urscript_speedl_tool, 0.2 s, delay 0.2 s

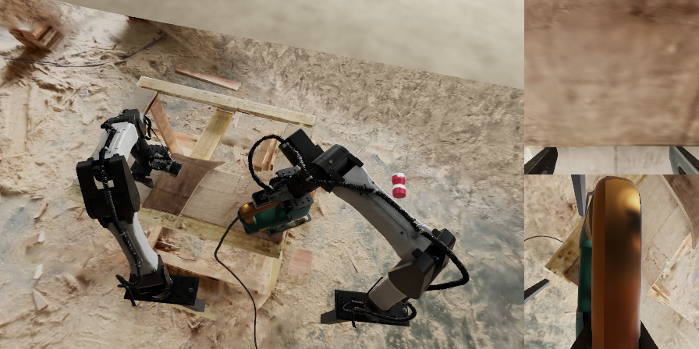R 51 733 319, -43 90 4, -38 -22 90, 28. L -344 904 485, 8 100 -5, -29 -2 -96, 94. Camera 1655, 1 88 47, 100 -1 0

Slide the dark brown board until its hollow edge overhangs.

speedl(in_tool([0.000, 0.000, 0.000, 0.00, 0.00, 0.00]), a=5) # right
rq_move(255) # right
speedl(in_tool([0.002, 0.003, 0.000, 0.00, 0.00, 0.00]), a=5) # left
rq_move(0) # left
